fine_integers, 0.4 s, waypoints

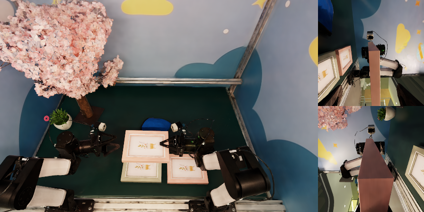R 219 -92 178, 0 100 0, -1 0 -100, 18. L 229 120 177, 19 -98 -1, -4 -2 100, 84. Camera -130 -75 868, 64 0 -77, 1 -100 0
21945,-9206,17813,-15677,88,35,1814,22900,12038,17675,15821,1196,1807,8371

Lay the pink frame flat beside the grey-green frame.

21946,-9206,17814,-15677,88,35,0,23020,11750,21077,17478,-1939,3427,8072
